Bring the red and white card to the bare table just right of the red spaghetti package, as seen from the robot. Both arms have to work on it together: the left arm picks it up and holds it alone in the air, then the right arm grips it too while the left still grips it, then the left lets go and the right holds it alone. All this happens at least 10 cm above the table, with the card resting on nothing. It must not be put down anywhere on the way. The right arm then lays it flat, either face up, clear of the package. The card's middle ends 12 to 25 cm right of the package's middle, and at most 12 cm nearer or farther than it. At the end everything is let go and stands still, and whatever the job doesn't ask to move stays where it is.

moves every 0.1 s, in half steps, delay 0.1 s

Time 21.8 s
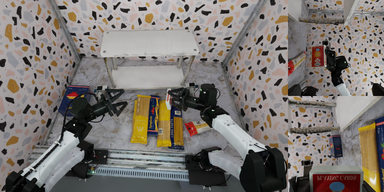C556 R534659357420532551529595487059 L480642346587497549494400504094

R562546439494484467490 L491548507484492507500
R565542438494482467490 L496550509484494507500
R564540433497482466490 L497544507486496507500
R566542430494482467490 L498538506489498506500
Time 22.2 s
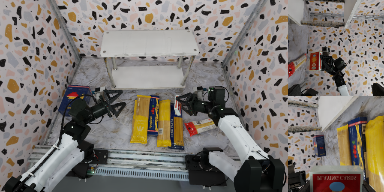C556 R546665353427547549546587484059 L478643346586498552495400505094

R563544426494480467490 L498536504489498506500
R547534433495482474490 L498530504491498505500
R546536435495482474490 L498522504494498504500
R553538435494484472490 L499512502
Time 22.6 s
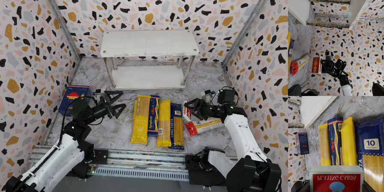C556 R557671346434560546561578485059 L478646347585502552496401510094

R561538436493486469490 L499504502
R561538436491486468490
R560540434491484468490
R560540434491484470490
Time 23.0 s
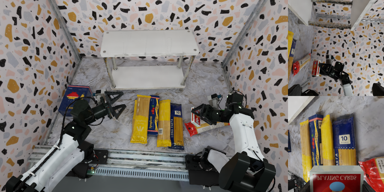C556 R569676341445571545574566486059 L478647347585503553497401511094

R560538434491484470490
R559536436491484470490
R558534437491484470490
R559534440492484471490
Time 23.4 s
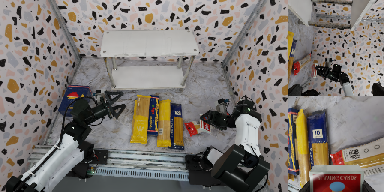C556 R582682334459581542585551486059 L478647347585503553497401510094

R559534440492484473490
R559536442492486473490
R530528454492486484490
R531528456492486484490
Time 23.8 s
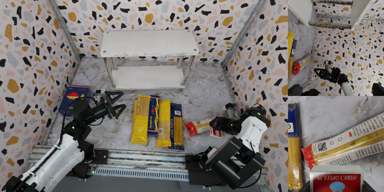C556 R596686328474588540593534487059 L478648347585503553497401510094

R537534457492488484490
R554538453491490481490
R531532461492490488490
R532534465494488489490
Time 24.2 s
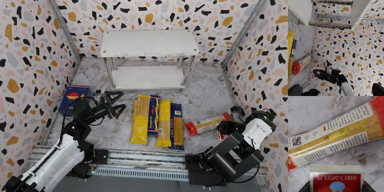C556 R606689324485591538597520488059 L478648347585503553497401510094

R537536468495490487490
R550542467493492484490
R530534475493492491490
R532536485495492491490
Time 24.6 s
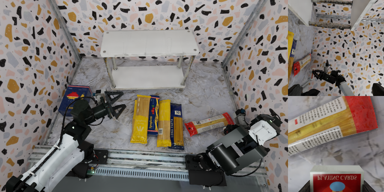C556 R617693321496593536599508490059 L478648347585503553497401510094

R540538493496492494490
R548542494496494494490
R536532496498496495490
R525530502
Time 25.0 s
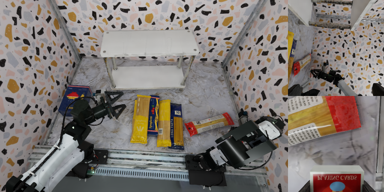C556 R625698320501594534600502493059 L478648347585503553497401510094

R516530504
R507536505
R497538501499498508490
R491532501501498509490
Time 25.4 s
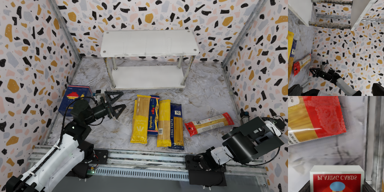C556 R631702322505594534600497493059 L478648347585503553497401510094

R486530498500498511490
R484528498500498511490
R480528496500498511490
R478528495500498511490
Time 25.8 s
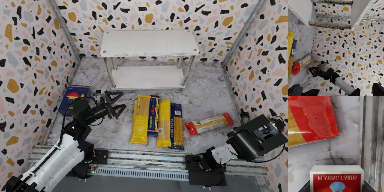C556 R634705323506594534600496493059 L478648347585503553497401510094

R476526495499498513490
R473524493499498513490
R467522491498498514490
R467516491499498513490
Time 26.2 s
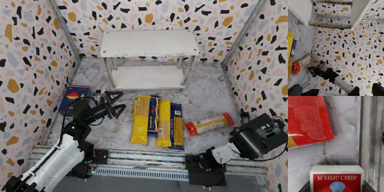C556 R635707324507594535600495493059 L478647347585503553497401510094

R465516490498498514490
R463516489498500514490
R464516487498500514490
R465514490498498514490
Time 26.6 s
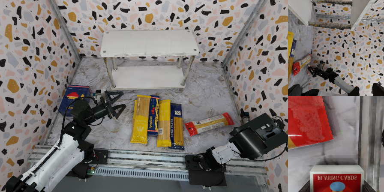C556 R635707324506594535600496493059 L478647347585503553497401510094

R473510493499498513490
R483504499501498507490
R489502500
R491502501
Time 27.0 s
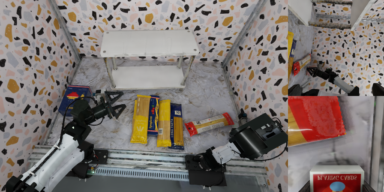C556 R632708323502594534600500494059 L478647347585503553497401510094

R494502500
R494502500
R494502500
R494502500
R494502500
R496500500
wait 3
R497500501499500502518
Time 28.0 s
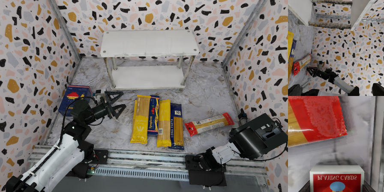C556 R632708323502594534600500494059 L478647347585503553497401510094

R496500500499500502518
R497500501499502502516
R507498499
R509498499
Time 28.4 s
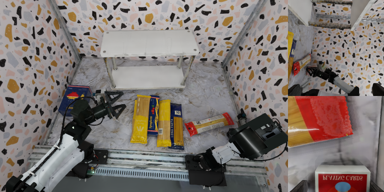C556 R630709323500594535600502495076 L478647347585503553497401510094

R509498499
R509488499
R507478499
R505450498
R504422500
R499390502501500492500
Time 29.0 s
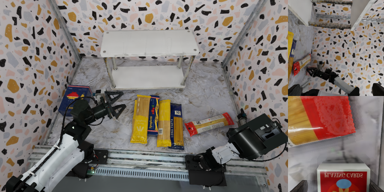C556 R629706323498594534600504494076 L478647347585503553497401510094

R488374504499500491500
R474388500
R465406496
R473446491494500504500
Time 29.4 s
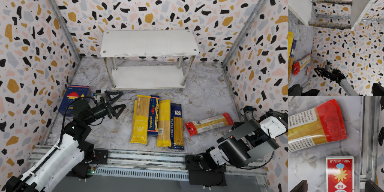C556 R628689324503593537600499494076 L478647347585503553497401510094

R486472492495500502500
R498486495
R507488499
R511488500499500493500
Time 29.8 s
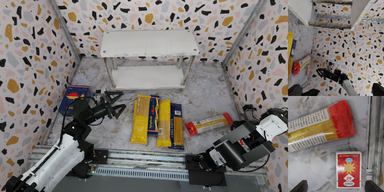C556 R624685323498594535600504494076 L478647347585503553497401510094

R514486502499500491500
R514486502499500491500
R513488501499500493500
R509494499
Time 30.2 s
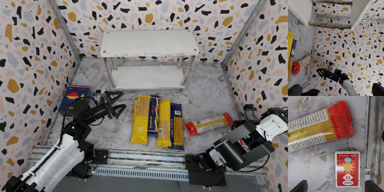C556 R625684323500594535600502494076 L478647347585503553497401510094

R504498500
hold
hold
hold
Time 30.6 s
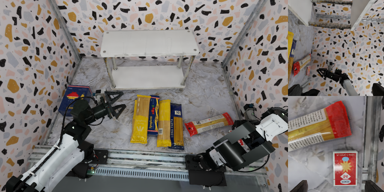C556 R625684323501594534600501494076 L478647347585503553497401510094

hold
hold
hold
hold
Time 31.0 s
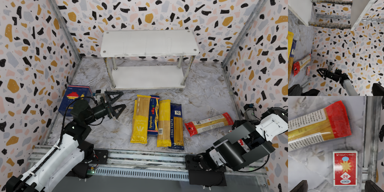C556 R625684323501594534600501494076 L478647347585503553497401510094

hold
hold
hold
hold
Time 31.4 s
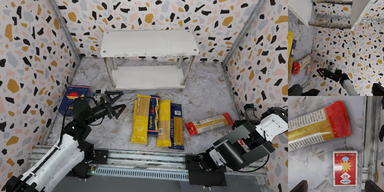C556 R625684323501594534600501494076 L478647347585503553497401510094

hold
hold
hold
hold
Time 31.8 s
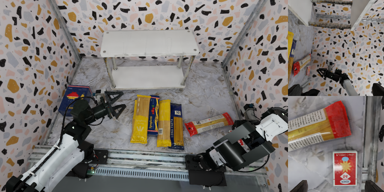C556 R625684323501594534600501494076 L478647347585503553497401510094

done
